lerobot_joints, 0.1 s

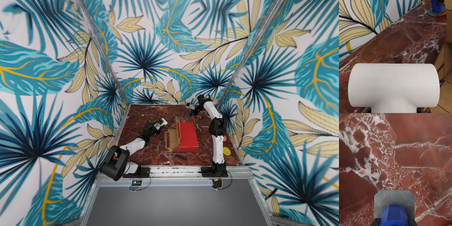R joints 6 137 131 -70 -22 -56, 512 -183 114, 18 40 -90, 91 -42 -1, 25. L joints -22 77 29 29 13 22, 352 119 158, 76 -56 -34, -65 -71 -28, 35. Camera -105 62 890, 63 -2 -78, -1 -100 2
{"right_j1.pos": 6.3, "right_j2.pos": 136.9, "right_j3.pos": 131.4, "right_j4.pos": -69.6, "right_j5.pos": -22.0, "right_j6.pos": -55.8, "right_grip.pos": 27, "left_j1.pos": -21.9, "left_j2.pos": 77.1, "left_j3.pos": 29.2, "left_j4.pos": 28.9, "left_j5.pos": 13.3, "left_j6.pos": 21.8, "left_grip.pos": 38}

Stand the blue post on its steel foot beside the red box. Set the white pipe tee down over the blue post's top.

{"right_j1.pos": 10.8, "right_j2.pos": 137.9, "right_j3.pos": 134.7, "right_j4.pos": -71.8, "right_j5.pos": -24.0, "right_j6.pos": -59.4, "right_grip.pos": 0, "left_j1.pos": -22.9, "left_j2.pos": 82.7, "left_j3.pos": 33.5, "left_j4.pos": 44.7, "left_j5.pos": 9.7, "left_j6.pos": 19.6, "left_grip.pos": 0}
